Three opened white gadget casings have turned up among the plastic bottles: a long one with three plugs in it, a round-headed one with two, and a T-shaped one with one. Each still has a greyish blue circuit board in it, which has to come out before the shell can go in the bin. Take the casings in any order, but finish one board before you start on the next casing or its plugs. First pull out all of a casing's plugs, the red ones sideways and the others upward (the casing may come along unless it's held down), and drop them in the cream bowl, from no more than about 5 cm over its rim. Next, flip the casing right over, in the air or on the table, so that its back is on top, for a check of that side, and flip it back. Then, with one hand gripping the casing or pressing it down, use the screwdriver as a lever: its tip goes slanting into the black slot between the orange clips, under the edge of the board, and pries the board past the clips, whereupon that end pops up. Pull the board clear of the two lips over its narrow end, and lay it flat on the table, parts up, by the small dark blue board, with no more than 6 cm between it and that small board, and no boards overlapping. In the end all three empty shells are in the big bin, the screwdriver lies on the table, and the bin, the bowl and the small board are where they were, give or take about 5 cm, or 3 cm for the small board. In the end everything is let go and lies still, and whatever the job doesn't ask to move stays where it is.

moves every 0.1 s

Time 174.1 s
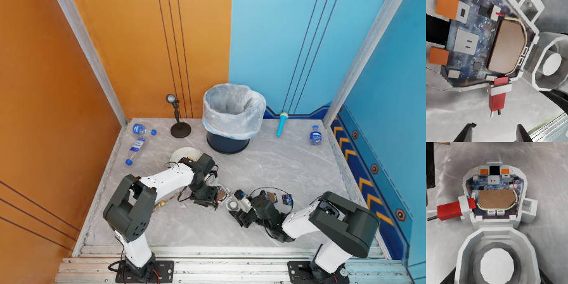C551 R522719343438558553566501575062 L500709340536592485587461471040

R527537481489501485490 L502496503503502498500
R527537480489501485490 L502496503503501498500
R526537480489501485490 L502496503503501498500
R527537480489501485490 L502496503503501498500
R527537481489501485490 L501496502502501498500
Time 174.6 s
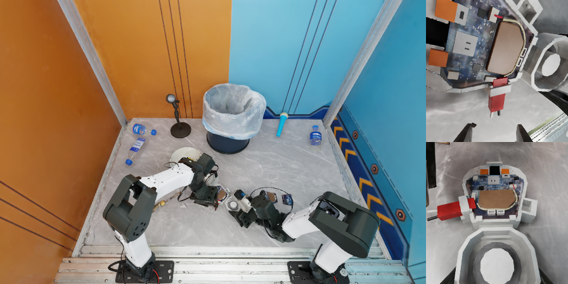C551 R522719343438558553566501575062 L500709340537592485587461471040

R527537481489501485490 L501496502502501498500
R527537480489501485490 L501496502502501498500
R527537480489501485490 L501497502502501498500
R527537481489501485490 L501497502502501498500
R526537480489501485490 L501497502502501498500
R526537480489501485490 L501497502502501499500
R527537481489501485490 L501497502503501499500
R527537481489501485490 L501497502502501499500
R527537480489501485490 L500497502
R527537480489501485490 L500497502
R526537480489501485490 L500497502
R527537480489501485490 L501496502
R527537481489501485490 L503499504503501498500
R527537480489501485490 L505501506504500498500
R526537480489501485490 L508508506504501497500
R527537480489501485490 L510514506504501498500
R527537481489501485490 L510519503
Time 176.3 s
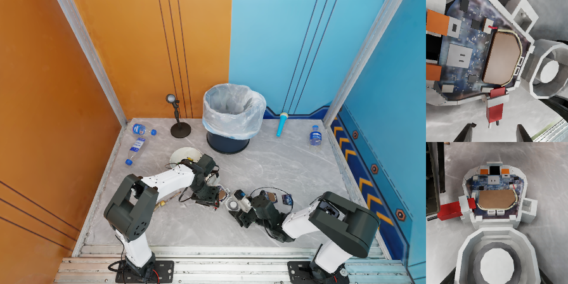C551 R522719343438558553566501575062 L502711341538591487586459468040

R527537480489501485490 L510521501501501500500
R527537480489501485490 L506515500
R527537480489501485490 L504510500499499501500
R527537480489501485490 L502505500
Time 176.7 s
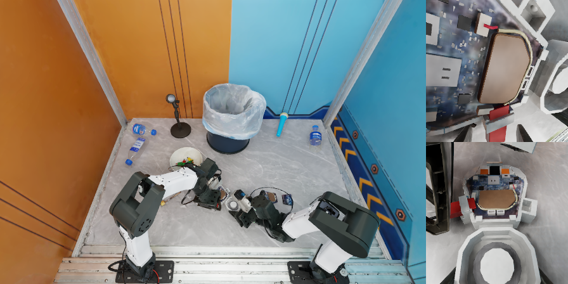C551 R522719343438558553566501575062 L504716340538591486585460467040

R527537480489501485490 L502503501
R527537480489501485490 L502503501
R527537480489501485490 L502503501
R527537480489501485490 L502503501
R527537480489501485490 L502503501
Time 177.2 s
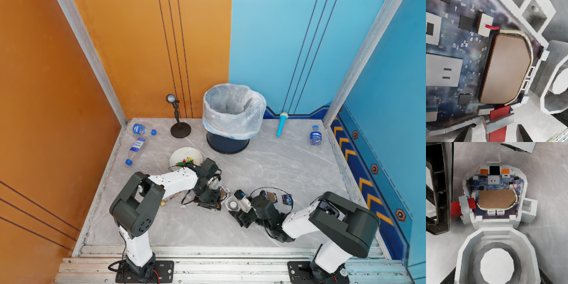C551 R522719343438558553566501575062 L504716340538591486586460468040

R527537481489501485490 L502503501
R527537480489501485490 L502503501
R527537480489501485490 L501503501500500500460
R527537481489501485490 L501503501500500500460
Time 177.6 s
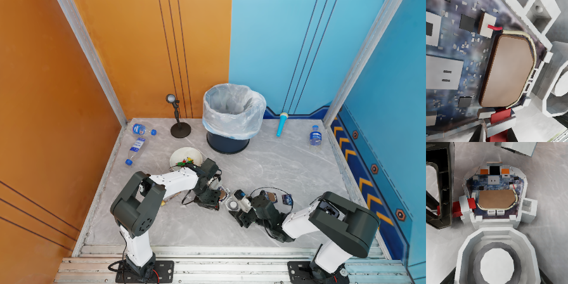C551 R522719343438558553566501575062 L504716340538591485586459469017

R527537480489501485490 L501501501501500500481
R527538480489501485490 L499501502502500501486
R527537480489501485490 L499501502502500501486
R527537480489501485490 L499501502502500501486
R527538480489501485490 L499501502
R527537480489501485490 L499501502
R527537480489501485490 L499501502
R527537480489501485490 L499501502
R527537480489501485490 L499501502
R527537480489501485490 L499501502
R527537480489501485490 L499501502
R527537480489501485490 L499501502
R527537481489501485490 L499501502
R527537480489501485490 L499501502
R527537480489501485490 L498501500500500501490
R527537481489501485490 L497501497
R527537480489501485490 L495501492498500502490
R527537480489501485490 L493501488497500502490
R527537481489501485490 L491501483495500503490
R527537480489501485490 L490500478494500503490
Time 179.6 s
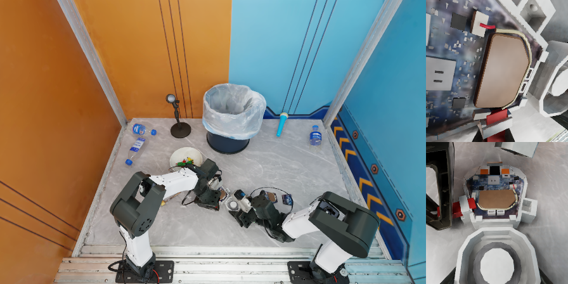C551 R522719343438558553566501575062 L504716339539591486585458468015

R527537480489501485490 L489500474492500504490
R527537480489501485490 L487500470491501504490
R527538480489501485490 L485500465489501505490
R527537480489501485490 L484499462487501505490
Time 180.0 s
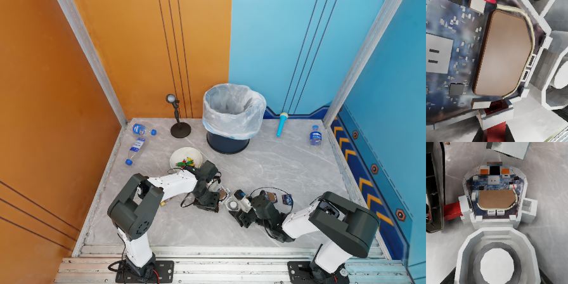C551 R522719343438558553566501575062 L504716337539591485585458469015

R527537481489501485490 L484499463487501505490
R527537480489501485490 L485499464487501505490
R527537480489501485490 L485500468488501505490
R527537480489501485490 L500500500500500500490
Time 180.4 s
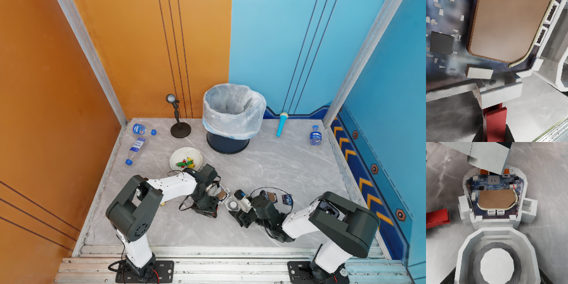C551 R522719343438558553566501575062 L502717332537591480586459470015

R527537480489501485490 L500500500
R527537480489501485490
R527537480489501485490
R527537480489501485490
R527537480489501485490
R527537480489501485490 L500500500
R527537480489501485490
R527537481489501485490
R527537480489501485490
R527537480489501485490
R527537480489501485490
R527537481489501485490
R527537480489501485490
R527537480489501485490
R527537480489501485490
R519528486492501489490
R507510495497500496490
R500500500500500500490
R501502499
R502503499
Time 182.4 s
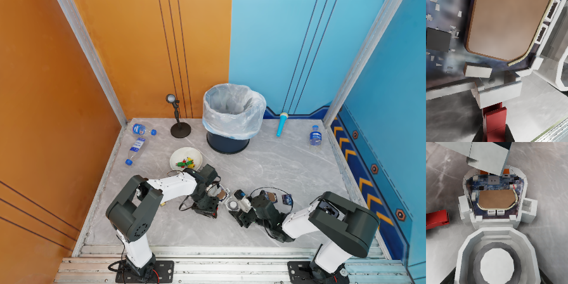C551 R522719343438558553566501575062 L502717332537591479586459470015

R502503499
R502503499
R502503499
R502503499
R502503499
R502503499
R502503499
R502503498 L495493494497501502490
R502503499 L490485488495501504490
R502503499 L487466485494501505490
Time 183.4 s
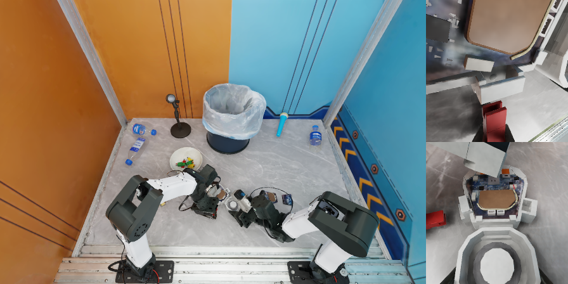C551 R522719343438558553566501575062 L501717330535591477587460471015

R502503498 L486447485495501505490
R502503499 L490432501502502501490
R502503498 L490429512508504499490
R502503498 L481444533515504500490
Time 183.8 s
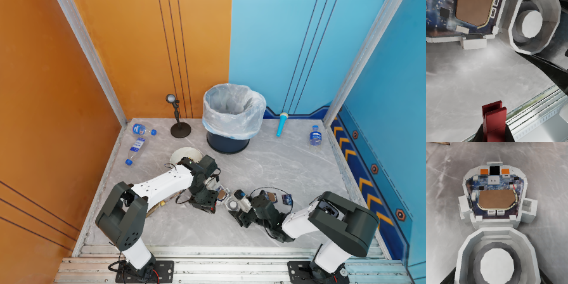C551 R522719343438558553566501575062 L500700332534592480586461468015

R502503499 L472460550520504501490
R502503499 L462472568524502502490
R502503498 L459476578528502502490
R502503498 L459477581529502503490
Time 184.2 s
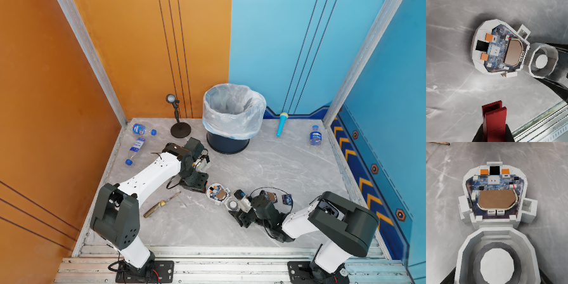C551 R522719343438558553566501575062 L489692351533595500588470462015

R502503498 L461479584529502503490
R502503499 L462480585529501503490
R502503498 L461479586529501503490
R502502499 L463482581527501502490
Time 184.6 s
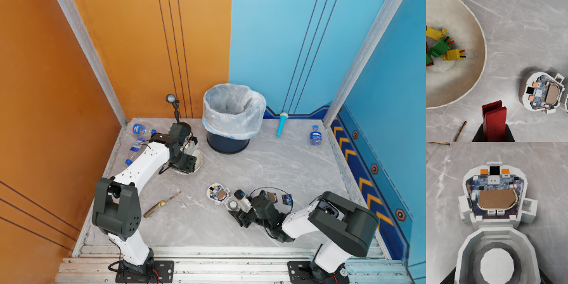C551 R522719343438558553566501575062 L477689373529593523589482459015

R502502499 L466485576524501502490
R502503499 L472496562517501501490
R502503498 L477505551512501500490
R505506496497500496490 L483505537508500500490
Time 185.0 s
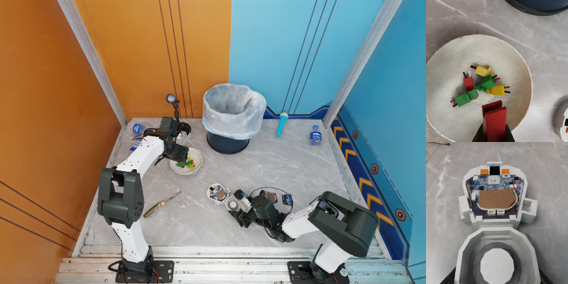C551 R521719343438558553566501575062 L469693389527591532590488459015

R508509494495500494490 L487501528506500499490
R508495492496498493490 L493492520506501499526
R508481490496497492490 L495486516506501499526
R497447497509490497490 L496480510506502498521
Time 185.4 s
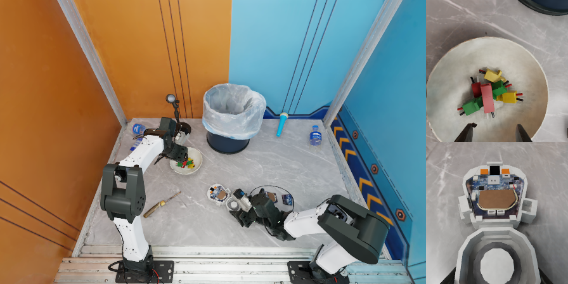C551 R522717342440561552565500576062 L467696391526591532591488460039

R483416507523483505490 L495477505506503498500
R470382520544476513490 L492466495510508497507
R461354529560470520490 L488455485515512495507
R469343528571472521490 L480456465522519492500
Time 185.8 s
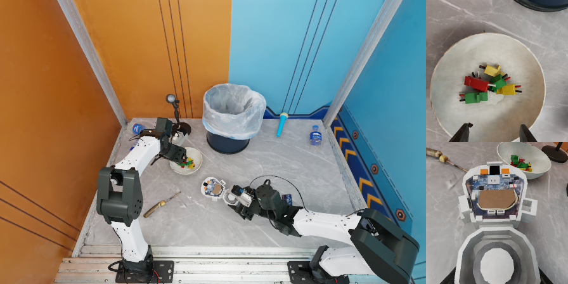C551 R519700344431552551549482585062 L466694389528590533589488455045

R477336522578474520490 L476462451529525490500
R490332508585478518490 L473478436530529489500
R500328497589481517490 L475489431531533489500
R512330484593487516490 L475493431533532490500
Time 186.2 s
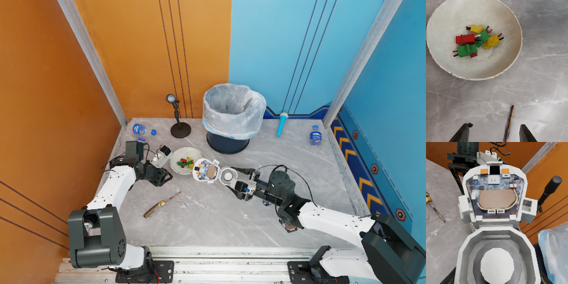C551 R514664352415510551531431566062 L452691362546578542576490436046

R520334473594491514490 L474495432534530490500
R529345460595496512490 L474501447530523493500
R535354450595500511490 L475508459526517496500
R540368441595505510490 L485518478517510497500
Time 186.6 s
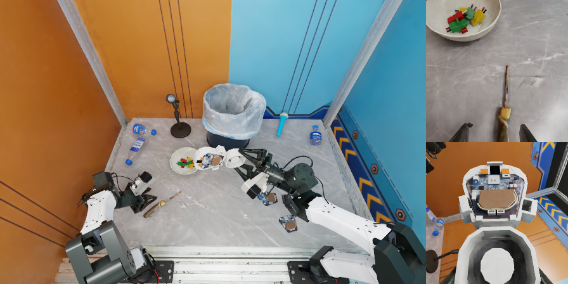C551 R518632348411473536530405503062 L440697345555566550567500426046

R542380433594508509490 L491525490511504497500
R543395427593512509490 L500519498506503497500
R544406423593515509490 L502510501505501496500
R542420421590517509490 L501499503505500497500
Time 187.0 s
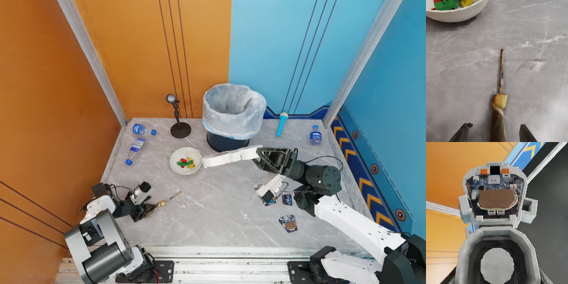C551 R526608335413453512529431434062 L439705342558565549565500424046

R541432421587519509490 L501495502504500496500
R537444428575518509490 L502493502504500496500
R533453436563516509490 L502492502504500496500
R526463453543511509490 L502492502504500496500
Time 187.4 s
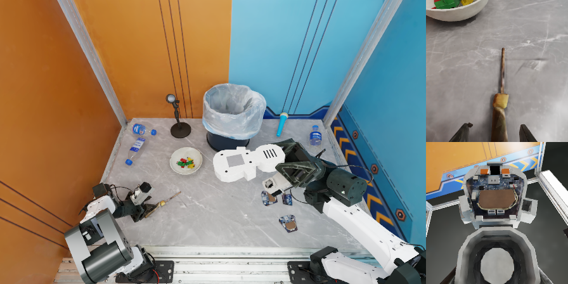C551 R534596320414450491519484403062 L439706342557565549565500424046

R520471467527507508490 L502492502504500496500
R516477476516505508490 L502492501504500496500
R514479480512504507490 L502492501504500496500
R513479481511503508490 L502492501504500496500
